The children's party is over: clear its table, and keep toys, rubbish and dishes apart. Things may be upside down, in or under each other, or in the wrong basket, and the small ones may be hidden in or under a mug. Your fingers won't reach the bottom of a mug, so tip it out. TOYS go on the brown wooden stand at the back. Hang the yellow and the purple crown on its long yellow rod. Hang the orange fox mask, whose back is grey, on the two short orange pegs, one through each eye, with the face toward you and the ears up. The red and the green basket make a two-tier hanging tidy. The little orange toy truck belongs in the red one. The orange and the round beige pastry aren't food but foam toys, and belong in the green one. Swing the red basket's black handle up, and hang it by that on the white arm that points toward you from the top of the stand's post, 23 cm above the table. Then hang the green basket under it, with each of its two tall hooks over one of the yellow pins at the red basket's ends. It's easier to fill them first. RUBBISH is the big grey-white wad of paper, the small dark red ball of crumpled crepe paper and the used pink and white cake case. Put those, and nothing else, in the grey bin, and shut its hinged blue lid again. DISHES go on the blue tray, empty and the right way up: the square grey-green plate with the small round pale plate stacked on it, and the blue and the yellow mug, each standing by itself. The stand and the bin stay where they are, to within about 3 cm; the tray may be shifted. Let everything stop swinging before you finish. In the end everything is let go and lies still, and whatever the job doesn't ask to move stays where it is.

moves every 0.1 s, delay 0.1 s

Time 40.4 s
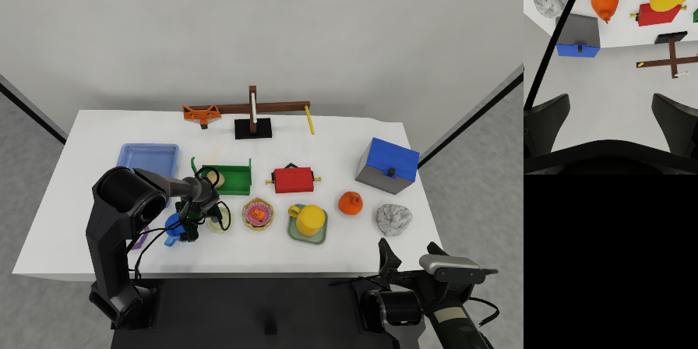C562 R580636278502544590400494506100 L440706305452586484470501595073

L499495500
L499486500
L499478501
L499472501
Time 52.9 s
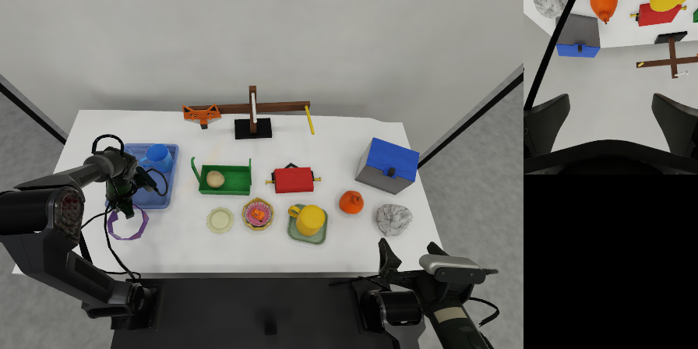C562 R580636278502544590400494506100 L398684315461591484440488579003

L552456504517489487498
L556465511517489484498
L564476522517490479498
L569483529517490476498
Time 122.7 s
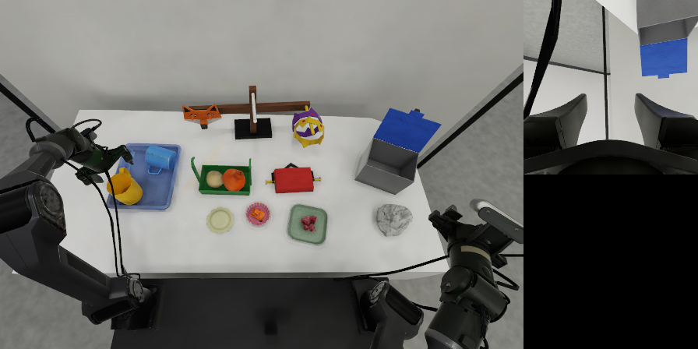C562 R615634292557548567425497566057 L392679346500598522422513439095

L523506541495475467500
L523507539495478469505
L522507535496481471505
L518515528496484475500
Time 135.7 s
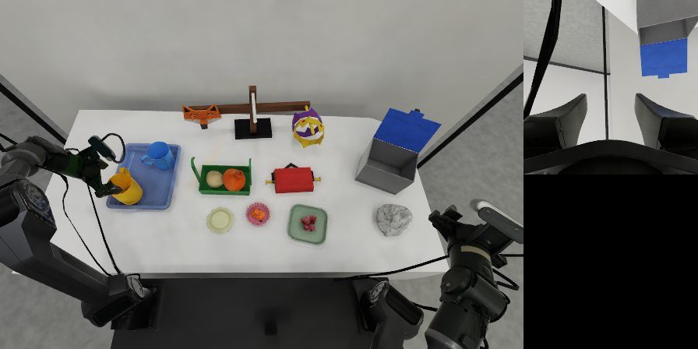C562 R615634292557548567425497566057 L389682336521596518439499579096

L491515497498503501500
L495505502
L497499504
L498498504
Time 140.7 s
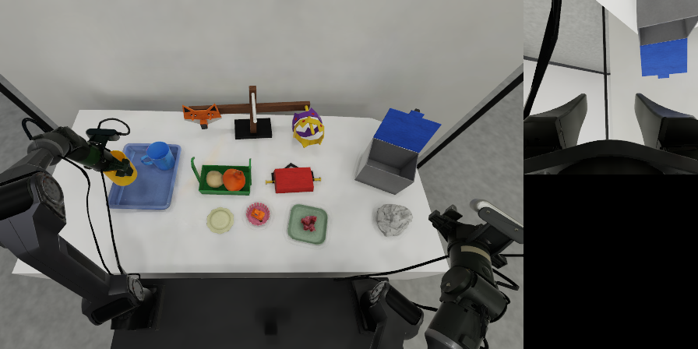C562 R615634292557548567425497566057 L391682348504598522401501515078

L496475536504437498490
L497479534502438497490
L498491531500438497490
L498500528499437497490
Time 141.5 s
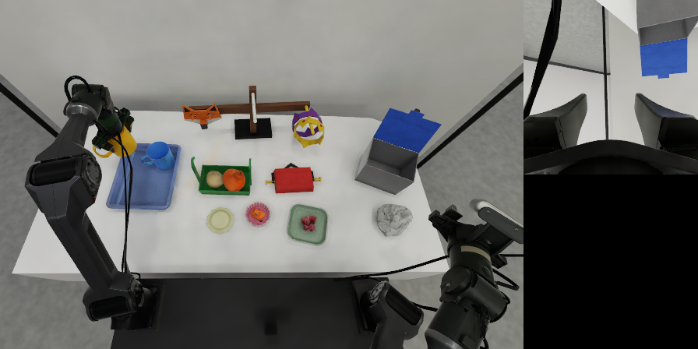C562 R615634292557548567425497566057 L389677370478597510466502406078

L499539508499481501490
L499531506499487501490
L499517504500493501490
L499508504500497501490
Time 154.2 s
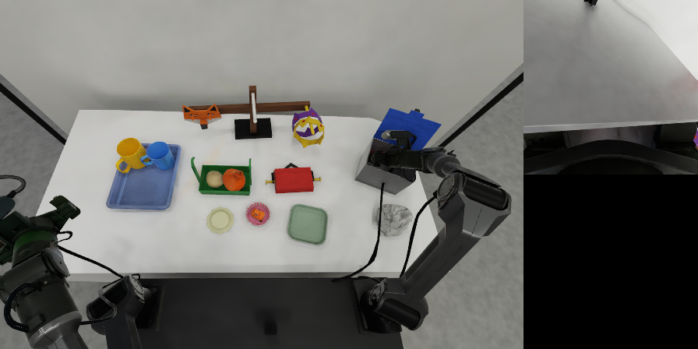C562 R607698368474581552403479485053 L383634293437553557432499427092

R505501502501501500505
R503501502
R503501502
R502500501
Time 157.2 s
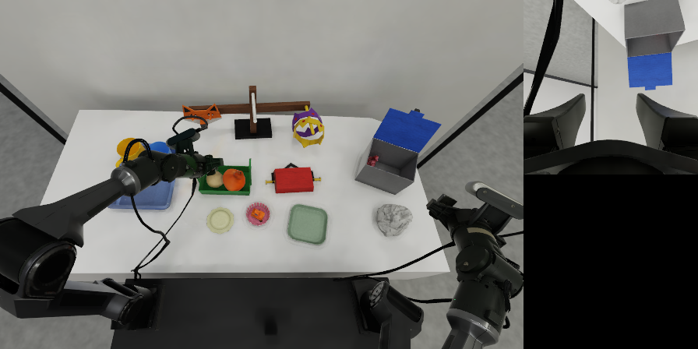C562 R615636298548556567420498559061 L471668340530585543406534498028

R502497484507507496500 L571544476490511499500
R502498494505504498500 L570545472490511500500
R502499499503502499500 L568545467490511501500
L566545463490511502500
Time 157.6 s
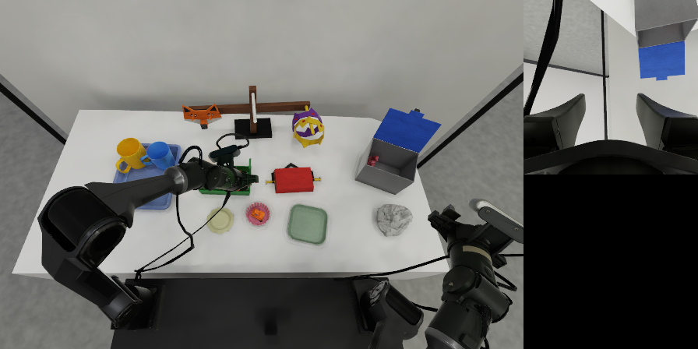C562 R615635292555550567424497565061 L495682333535589529406534508022

R502499501 L562544461491510502500
R502499501 L558542461492509502500
L552535467493508502500
L547529474494507502500
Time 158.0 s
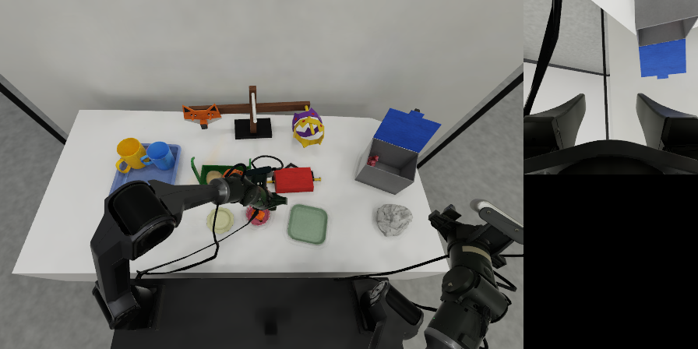C562 R615635292556549567425496566061 L515696321536592517407533517022

L535522478495505502500
L525520479495504503500
L511515483495502503500
L502510488496501503500
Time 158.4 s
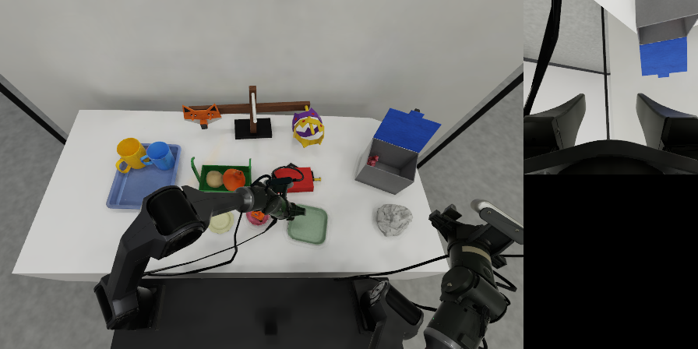C562 R615634292557548567425496566061 L528702316537592513408534521022

L497507492497501503500
L497506493497501502500
L496506493497500502500
L496506493498500503500
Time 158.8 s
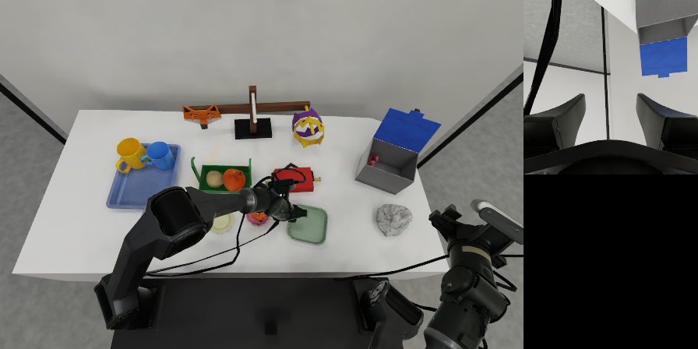C562 R615634292557548567425496566061 L529703315537592511408535521022

L496505494498501503500
L497504495
L498502498
L499501499
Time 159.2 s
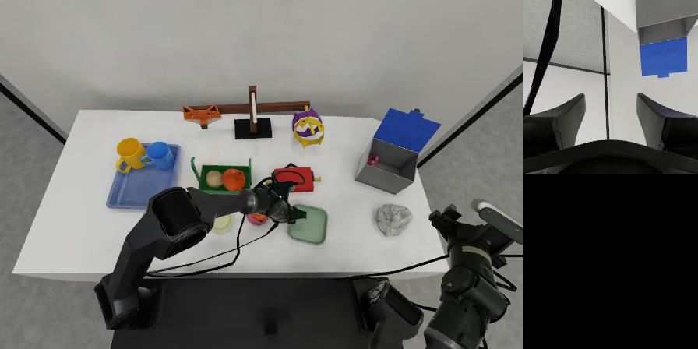C562 R615634292557548567425496566061 L528704313535593509408533520022

hold
hold
L503507501
L507515503
L509520504
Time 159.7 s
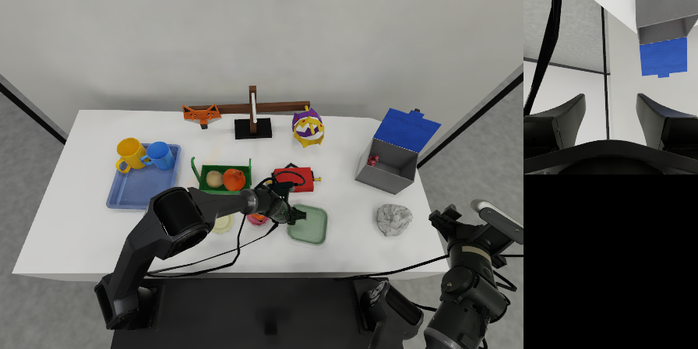C562 R615634292557548567425496566061 L528706313534594508407532520022

L511520505
L511514505502500498500
L510510505502500497500
L508504505502499497478
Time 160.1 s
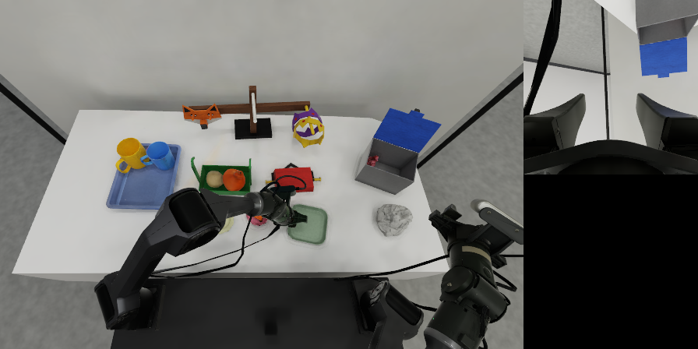C562 R615634292557548567425496566061 L530713313533594508407531521022

L507500505502499497478
L506498504501499498492
L504498503
L503498503
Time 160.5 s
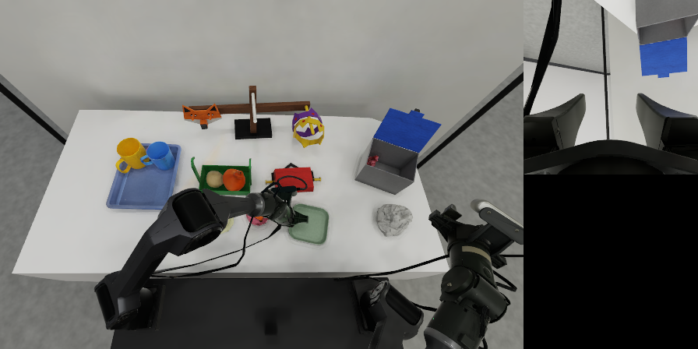C562 R615634292557548567425496566061 L531714314534594509408531521003

L502499502
L502490502
L502481502
L501474501
L501468501
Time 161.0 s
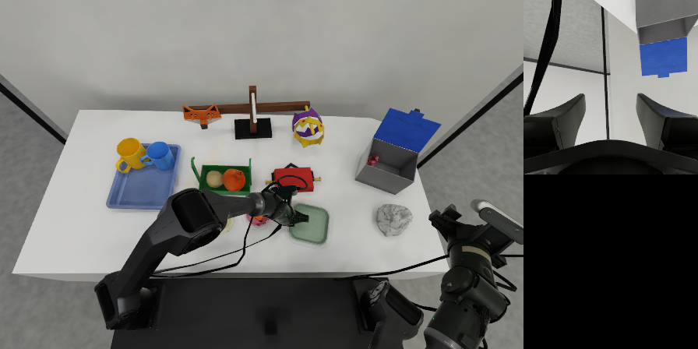C562 R615634292557548567425496566061 L531712314534594508407532521003

L502475501
L502483501
L501490501
L501492501
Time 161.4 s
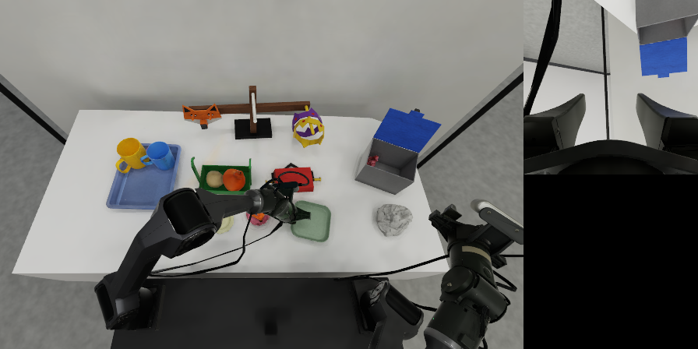C562 R615634292557548567425496566061 L531707314534594509408532521003

L501492501
L501492501
L501493501
L501496501
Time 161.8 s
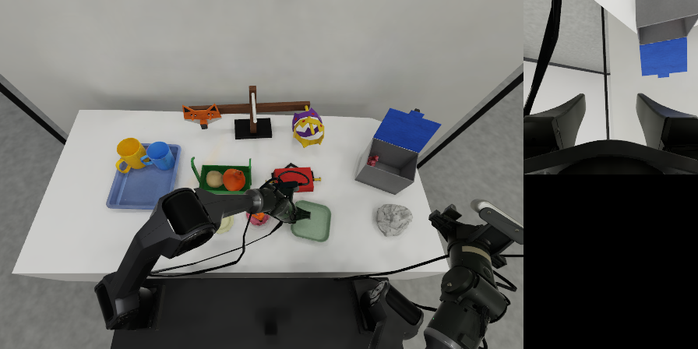C562 R615634292557548567425496566061 L531706314534594509408532521003

L500498500
hold
hold
hold
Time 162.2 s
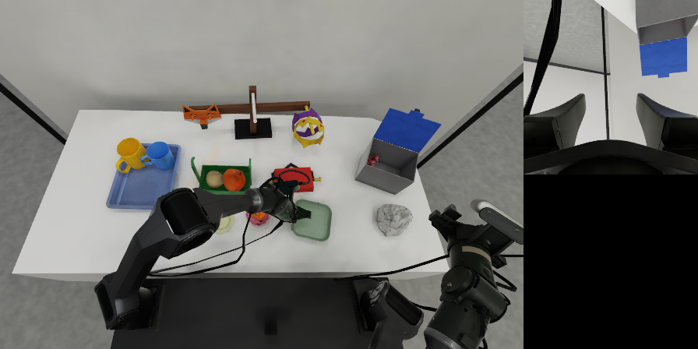C562 R615634292557548567425496566061 L532705314535593509408532521003

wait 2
L489492505
L478483511500499501499
L459469520
L444459526499498503499
L435453526498499503499
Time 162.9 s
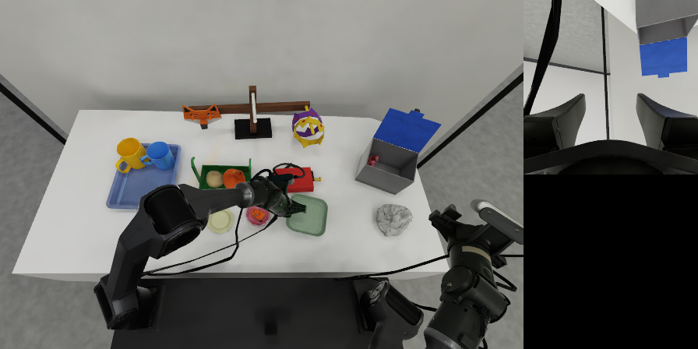C562 R615634292557548567425496566061 L525697318534593510408532521003

L432450522498500503499
L432450516497501502499
L432451513497501502499
L431453510497502501499
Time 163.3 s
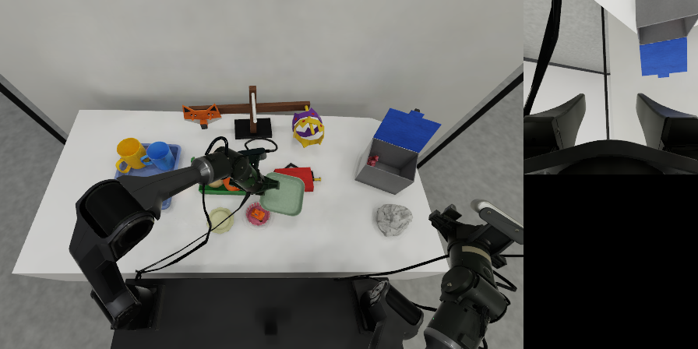C562 R615634292557548567425496566061 L503678328533594510407530519003

L431454508497502501499
L432459506497502500499
L433462505498502499499
L441468511501502498499
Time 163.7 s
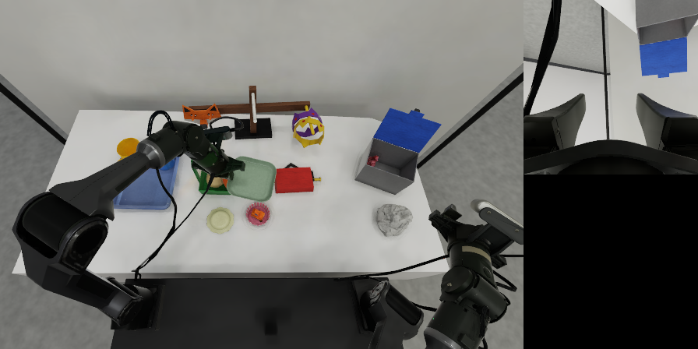C562 R615634292557548567425496566061 L480662332532594508407530519003

L449473515503501497499
L445480523507499498499
L438484529510497498499
L429495528509496499499
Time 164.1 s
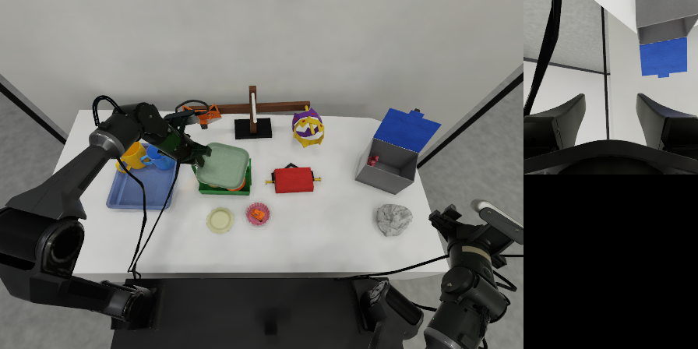C562 R615634292557548567425496566061 L460653338534593513407531520002

L425504524506495499499
L425520516502496499499
L426532510498496499499
L429545502494497497499
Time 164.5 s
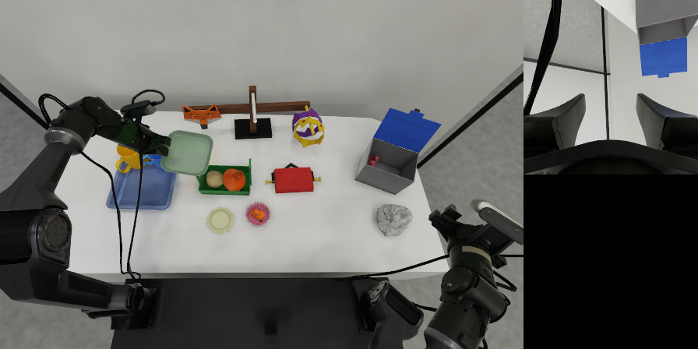C562 R615634292557548567425496566061 L434654345532592522406529515002

L432553496492497495499
L435558494493497494499
L437560494495497493499
L444554496498497495499
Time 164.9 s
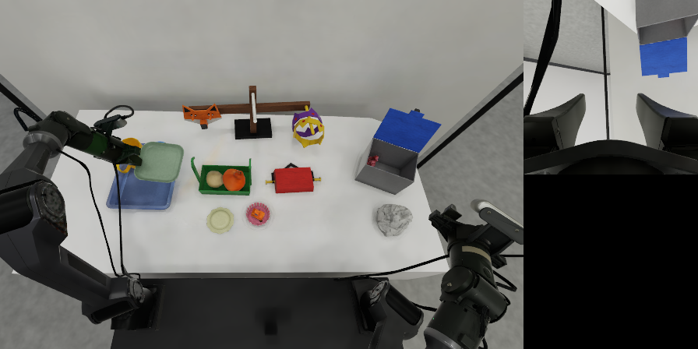C562 R615634292557548567425496566061 L411671344535592516406534509002

L448548499500496496499
L458537502502496498499
L466530502502497498499
L477521502502498498499
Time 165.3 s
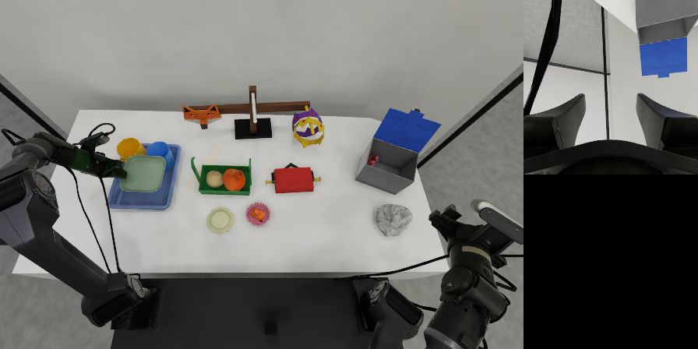C562 R615634292557548567425496566061 L394686343537591516407537504002

L484516501502499498499
L491510502
L496506502
L498504502
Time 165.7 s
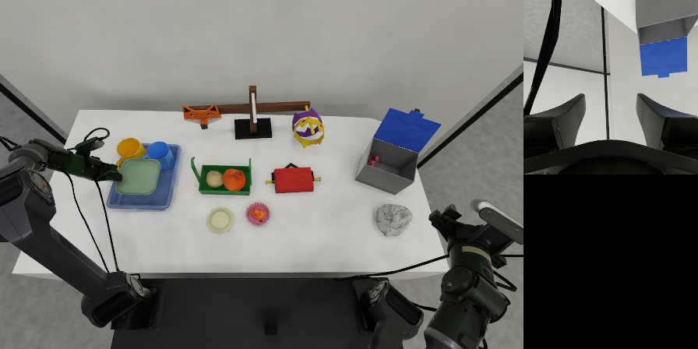C562 R615634292557548567425496566061 L390690342538591517407538504002

L499504502
L499504502
L499504502
L499503502
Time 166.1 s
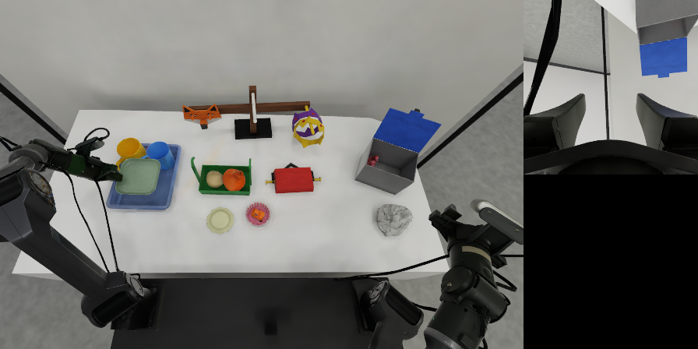C562 R615634292557548567425496566061 L390690343538591517408538504002

L499502501
hold
hold
hold
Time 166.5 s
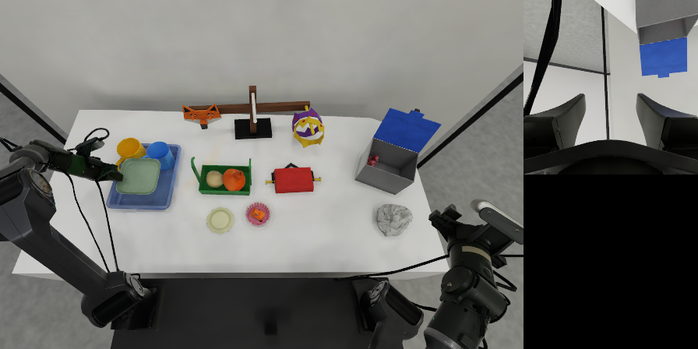C562 R615634292557548567425496566061 L389691343539590518408539504002

hold
L500508500499500499499
L500515501499501498499
L500521501499501497499
L499524501499501497499
L499524501499502497499
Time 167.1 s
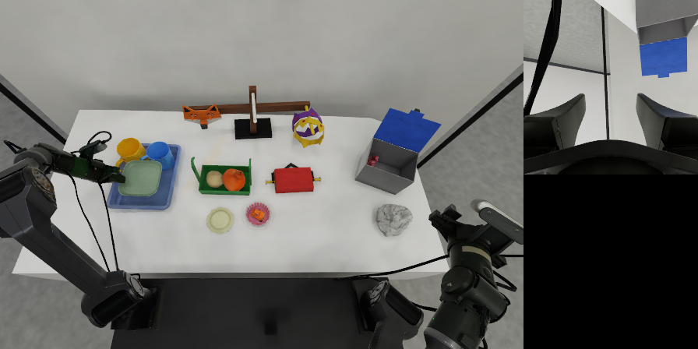C562 R615634292557548567425496566061 L390697343542589517409542504002

L499523501499502498499
L500523501499502498499
L500523501500502498499
L500524501
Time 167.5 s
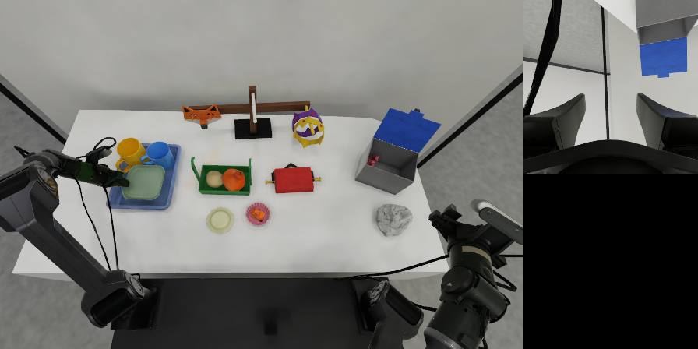C562 R615634292557548567425496566061 L389704343544589515410544505002

L500524501500501498499
L500521501
L500518500
L500511500
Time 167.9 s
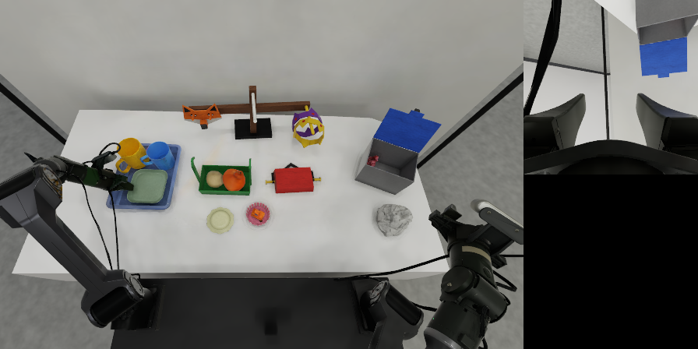C562 R615634292557548567425496566061 L389712344546588514411545506002

L500505500
L500502500500500500515
L500502500500500500515
L500502499500500500510
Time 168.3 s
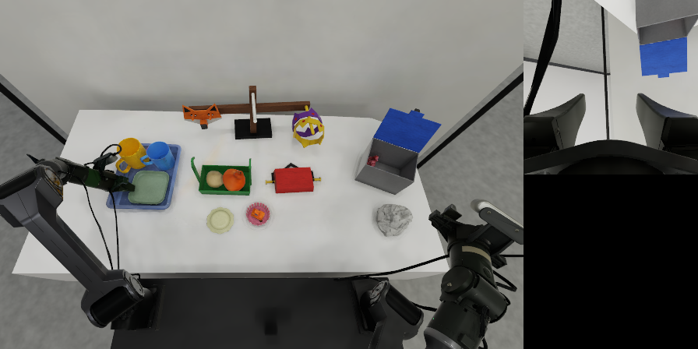C562 R615634292557548567425496566061 L389714344546587515411546506010

L500502499
L500502499
L500502499
L500501499
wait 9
R495499511498495502500 L497494498
R491498522496491504500 L494488496
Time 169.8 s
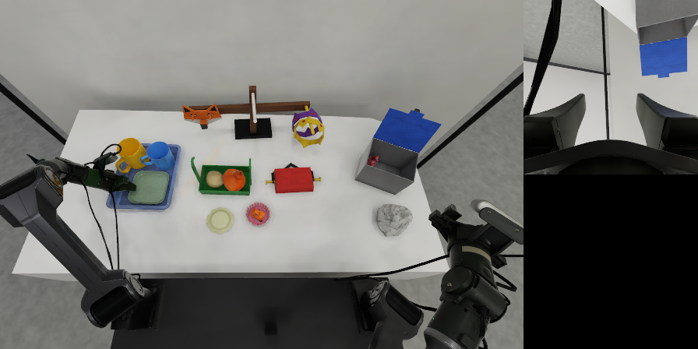C562 R615635292556548567425496566061 L390713344546587515411546506015

R482497540493484508505 L487474494500499502500
R475497553490480510505 L482461493500498504500
R465500559488477510507 L481443489501493508500
R459504560487477510505 L482432486501489511500
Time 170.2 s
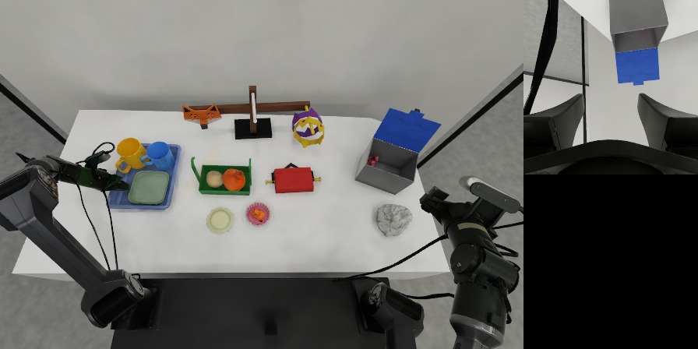C562 R608634306538558572414494550066 L384707343542589516409542504016

R453508556486478508507 L484427481503485514500
R449511553486479507505 L484427478504483516500
R443515547486480506507 L487430474506481517500
R440518543485481505505 L489432472507480518500
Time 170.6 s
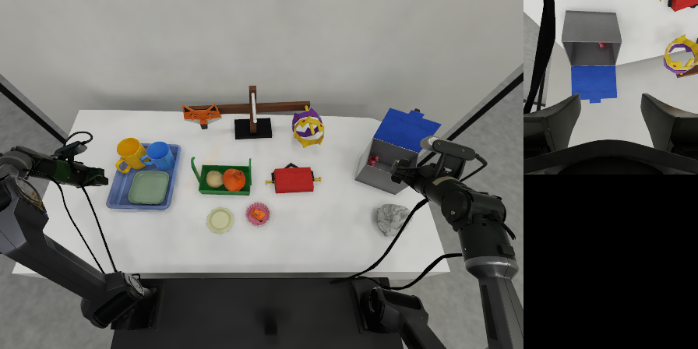C562 R592637325512572569404492526074 L379684336524594524404527491016

R437520537486482503506 L492435468509480518500
R435522533486482502505 L495437465511479518500
R433526526486483501507 L498441461513478518500
R431527522486483500505 L501443459515478518500
